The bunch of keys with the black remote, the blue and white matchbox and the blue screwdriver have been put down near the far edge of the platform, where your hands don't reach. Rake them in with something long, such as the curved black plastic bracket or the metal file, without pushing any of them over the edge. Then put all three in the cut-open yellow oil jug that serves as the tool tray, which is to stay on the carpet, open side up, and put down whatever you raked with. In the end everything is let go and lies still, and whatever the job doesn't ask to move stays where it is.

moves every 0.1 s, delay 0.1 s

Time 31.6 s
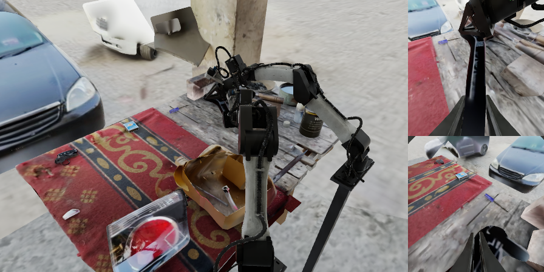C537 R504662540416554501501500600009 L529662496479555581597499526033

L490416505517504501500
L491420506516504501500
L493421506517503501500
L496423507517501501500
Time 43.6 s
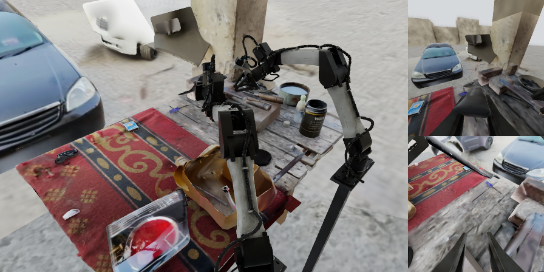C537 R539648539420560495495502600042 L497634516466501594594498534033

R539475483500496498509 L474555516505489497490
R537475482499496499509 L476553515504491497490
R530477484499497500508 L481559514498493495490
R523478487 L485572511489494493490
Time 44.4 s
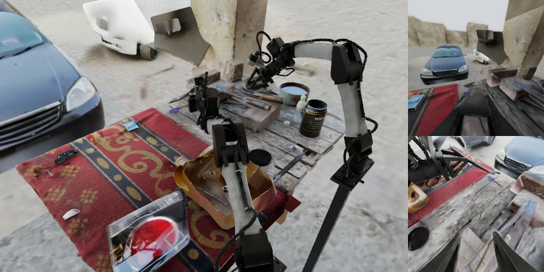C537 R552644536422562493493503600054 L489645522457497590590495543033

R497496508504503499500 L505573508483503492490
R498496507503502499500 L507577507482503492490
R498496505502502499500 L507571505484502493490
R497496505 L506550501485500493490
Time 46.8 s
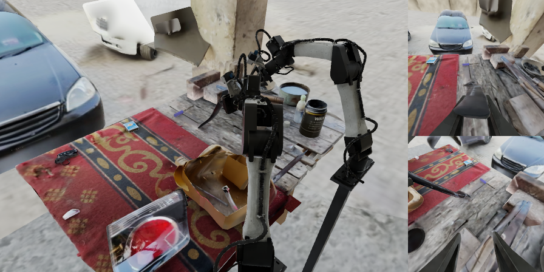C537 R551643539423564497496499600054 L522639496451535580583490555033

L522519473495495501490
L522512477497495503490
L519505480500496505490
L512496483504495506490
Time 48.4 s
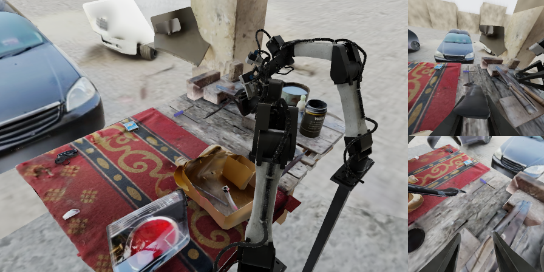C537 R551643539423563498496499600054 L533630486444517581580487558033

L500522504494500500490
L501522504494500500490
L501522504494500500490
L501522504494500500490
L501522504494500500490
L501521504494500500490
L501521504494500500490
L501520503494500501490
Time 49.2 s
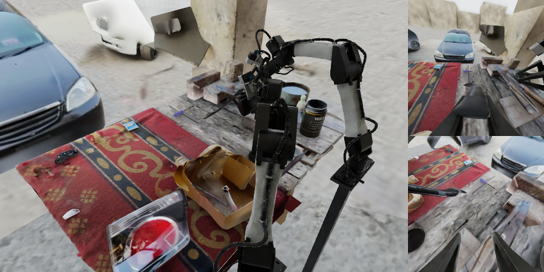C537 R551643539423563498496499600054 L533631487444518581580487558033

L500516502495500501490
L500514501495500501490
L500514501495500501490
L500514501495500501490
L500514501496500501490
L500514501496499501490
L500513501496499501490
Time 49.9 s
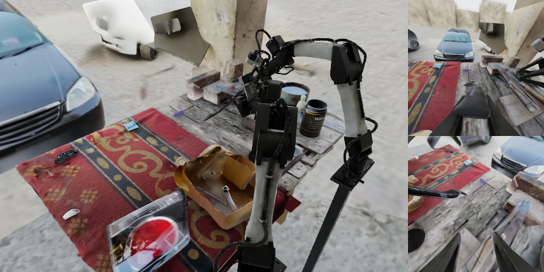C537 R551643539423563498496499600054 L533632487445519581581488558033

L500512501496499501490
L500510501497499500490
L500508501
L500508501
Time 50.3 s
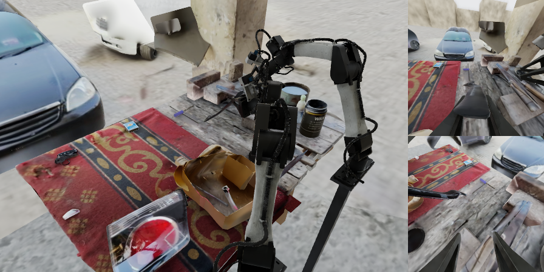C537 R551643539423563498496499600054 L533633487445519581581489558033

L500509501
L500509500497500501490
L500509500497500501490
L500509500497500501490
L500509500497500501490
L500509500497500501490
L500509500497499501490
L500509500
L500507500
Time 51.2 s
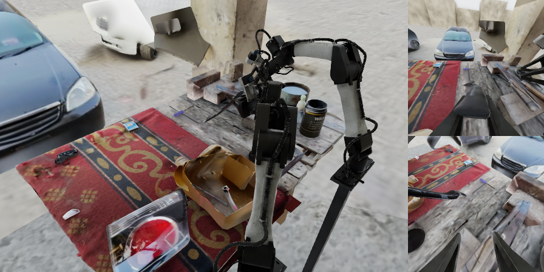C537 R551643539423563498496499600054 L533634487444520581581490558033

L499503500
hold
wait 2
L503510504497505504490
L506520509494511507490
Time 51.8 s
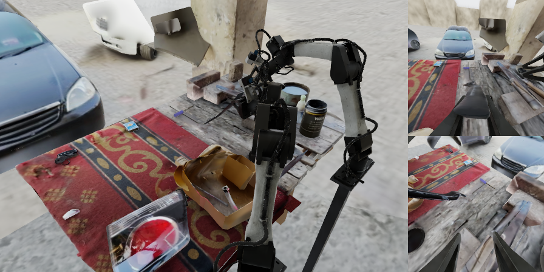C537 R551643539423563498496499600054 L533635487445521580581491558033

L501513517493515513490
L496502522495517517490
L490498522495518521490
L488494522496519522490
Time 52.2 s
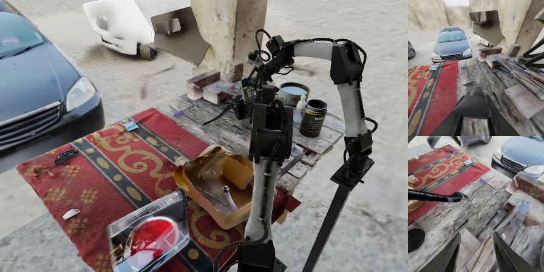C537 R551643539423563498496499600054 L531641491452523584587505549033

L489493522496520523490
L490493523496520523490
L491494523496520523490
L492494523495521523490
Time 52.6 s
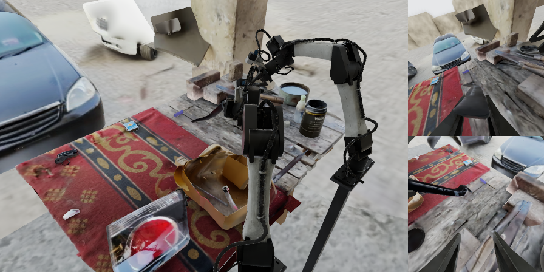C537 R551643539423563498496499600054 L523644497462525589590530531033

L491497521494521522490
L491500521493521522490
L491504519491521522490
L491509518490521522490
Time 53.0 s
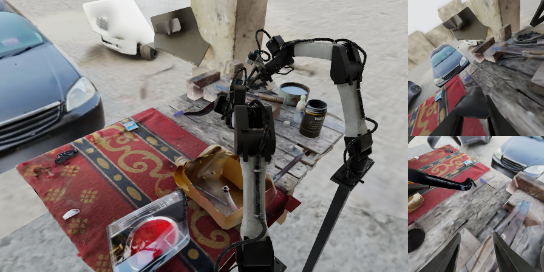C537 R551643539423563498496499600054 L516645503472525593586549513033

L492511517489521522490
L492511517489521522490
L491511517489521521490
L491510516490521521490
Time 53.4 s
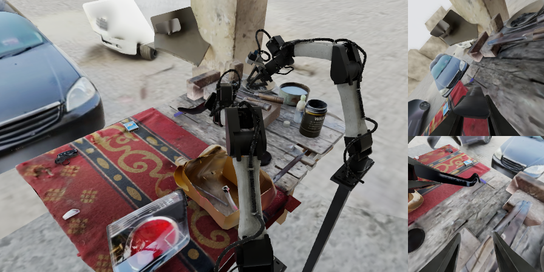C537 R551643539423564497496499600054 L510649508482531593576565493033

L491511515490520519490
L490512514490519518490
L492514512491516513490
L495515510491513509490
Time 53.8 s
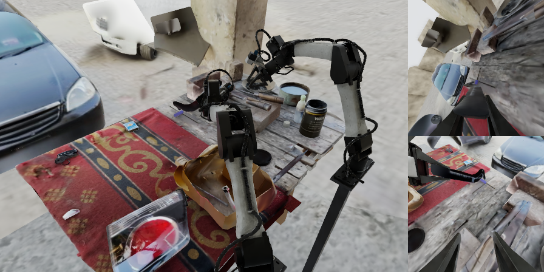C537 R551643539423564497496499600054 L503650513490536593562575477033

L499520506492509502490
L502522504492505496490
L504525501492504494490
L504524500492503493490
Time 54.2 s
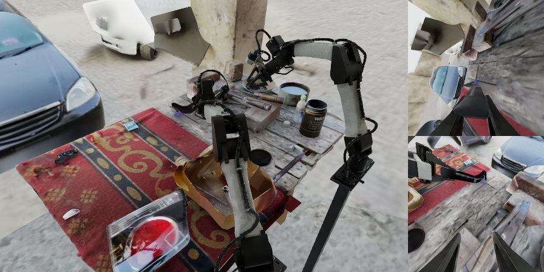C537 R551643539423564497496499600054 L500654515493541591559575470033

L507528499491503492490
L511534498489503491490
L518517492490503490490
L524499484490503490490
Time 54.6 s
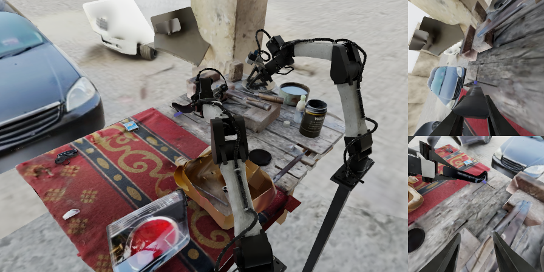C537 R551643539423564497496499600054 L500654517494542590560574470033

L529497476487503488490
L532495469484502485490
L535494463481500485490
L536494461480498485490
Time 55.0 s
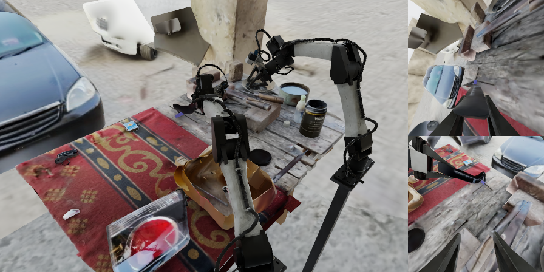C537 R551643539423564497496499600054 L502649513496548588565568466033

L538493461482497486490
L538493461483497487490
L538490463488497489490
L539487466492498490490
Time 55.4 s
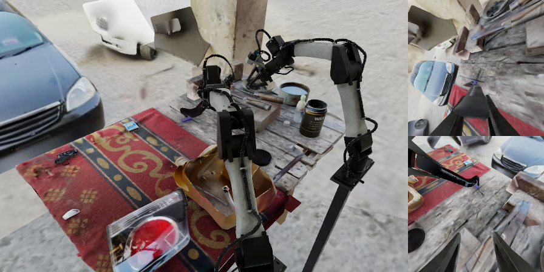C537 R551643539423564497496499600054 L510644506498556583571559462033

L541491463494498493490
L543493461496498494490
L534495470498498495490
L533497471498499496490
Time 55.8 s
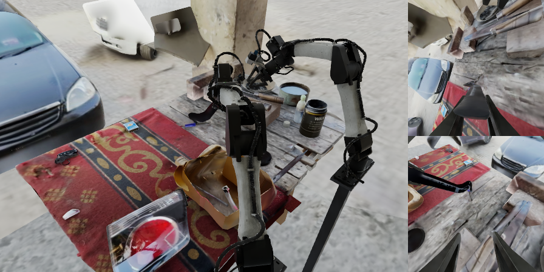C537 R551643539423564497496499600054 L519642498499559581574555461033

L532500470499498497490
L529500470499499497490
L532496470500500500490
L531493473502502502490
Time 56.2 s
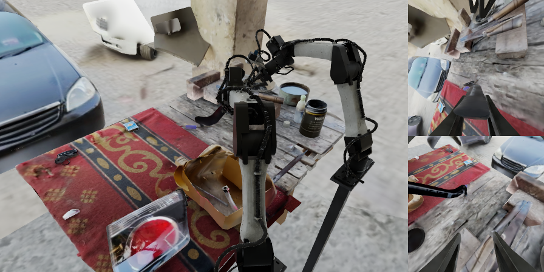C537 R551643539423564497496499600054 L528642490498559581574555461033

L523493479502501502490
L517482486506501503490
L510473492511500505490
L508469492512500506490
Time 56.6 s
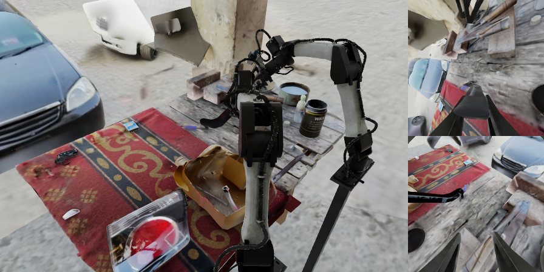C537 R551643539423564497496499600054 L533643486497558581571558461033

L507463493514499507490
L507462496513500506490
L505462497513500505490
L503468498511500503490
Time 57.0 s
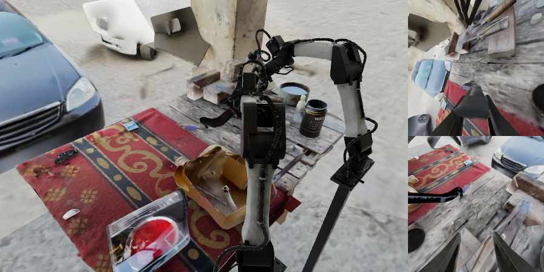C537 R551643539423564497496499600054 L534642485494555583569562463033

L501474498508500502490
L500478499507500501490
L499480500506500500490
L498482501505500500490
L500483501505501500490
L500482501505501500490
L500482501505501500490
L500482501505501500490
L500482501505501500490
L501483501505501500490
L501482501505501500490
L502482501505501500490
L502483501505501500490
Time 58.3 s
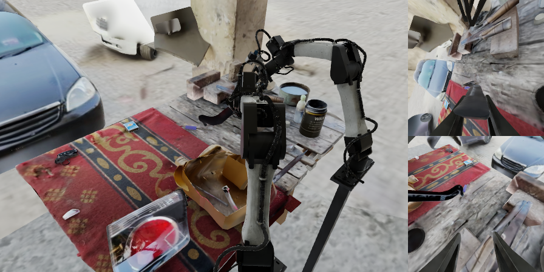C537 R551643539423564497496499600054 L533641485494555584569563464033

L502483501505501500490
L501483501505501500490
L502483501505501500490
L502483501505501500490
L501483501505501500490
L501469500511501496490
L499455500518502491490
L488465502519499489490
L478478504517496488490
L472492507515494488490
L481495506512496490490
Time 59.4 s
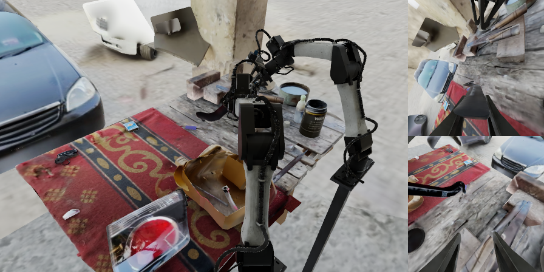C537 R551643539423564497496499600054 L526638486494546589575560474033

L479495505513496489490
L474495505514495488490
L470497504513494488490
L463499504513492488490
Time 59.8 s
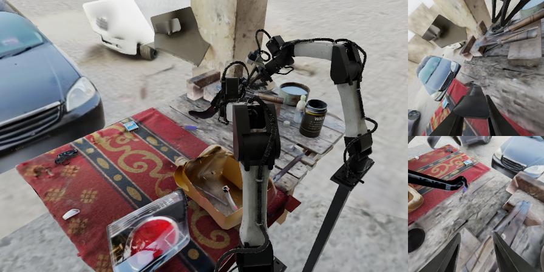C537 R551643539423564497496499600054 L516637487491538592582555485033

L463501504514492488490
L468504504513494488490
L468500505514494488490
L466492507516494488490
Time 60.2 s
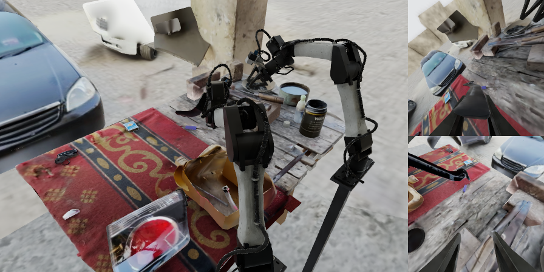C537 R551643539423564497496499600054 L503638488484530594588548499033

L466486507517493489490
L463488507517493489490
L462489507517493488490
L465488507516493489490
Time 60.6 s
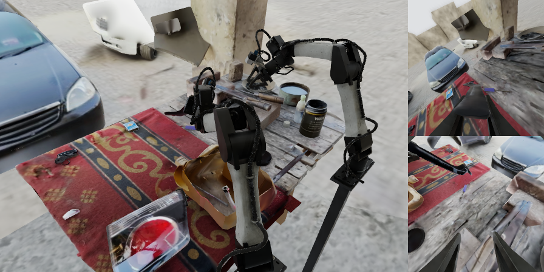C537 R551643539423564497496499600054 L491639489478524595591539511033

L463485506517492490490
L462482506518491491490
L459481506518490491490
L456485504517488490490
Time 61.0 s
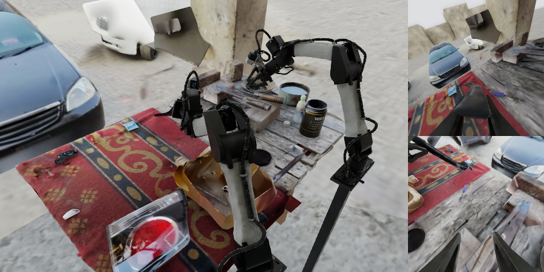C537 R551643539423564497496499600054 L477640490470517594593526525033

L455488503517488490490
L455490502516487490490
L454491502516488490490
L454491502517488490490
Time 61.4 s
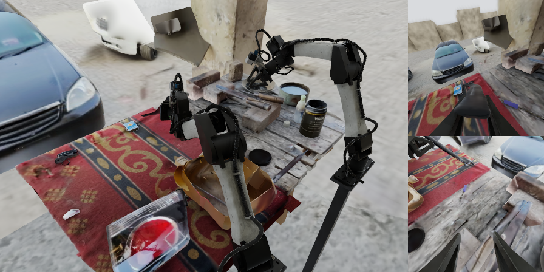C537 R551643539423564497496499600054 L464640490461512591592515537033

L458490502516489491490
L459496502514489490490
L460503503511490489490
L467505503508491490490
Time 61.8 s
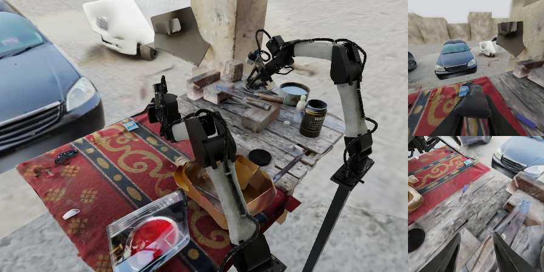C537 R551643539423564497496499600054 L449641491451506587587501549033

L471511502505493491490
L476518503501494492490
L485522506499497492490
L492527507496499492490
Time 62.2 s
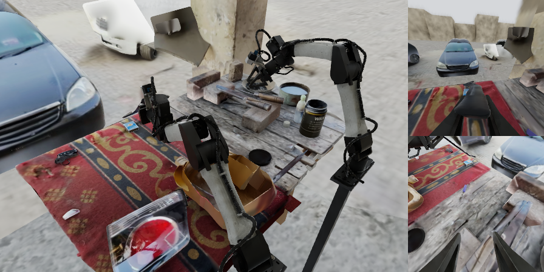C537 R551643539423564497496499600054 L441643493447507584584493554033

L499529507494501492490
L503529509494503493490
L506508506497502495490
L510493503498501496490
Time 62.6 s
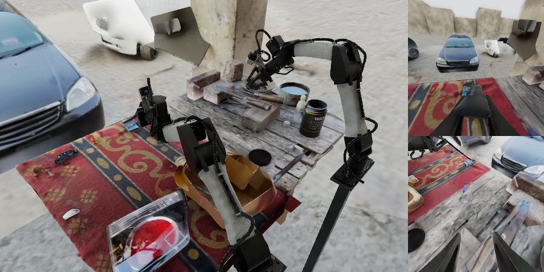C537 R551643539423564497496499600054 L440647494447512584584492554033

L513488497500500497490
L513483492502499498490
L519484483501499497490
L525485477499499496490
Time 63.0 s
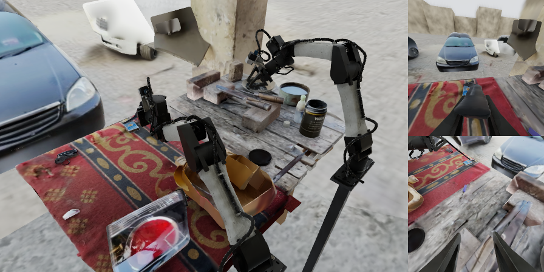C537 R551643539423564497496499600054 L441646492447513584584491554033

L530486471498499496490
L533487469498499495490
L535489466498499496490
L535490465498499496490
